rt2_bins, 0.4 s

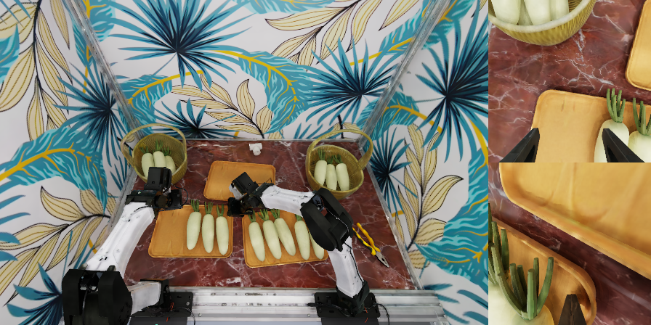R 316 94 19, 4 57 -82, 23 -81 -54, 0. L 312 309 133, 49 9 -87, 16 -99 -2, 62. Camera -100 37 889, 62 0 -79, 0 -100 1

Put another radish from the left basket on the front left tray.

0 128 128 128 128 128 128 255 191 168 135 129 110 151 88
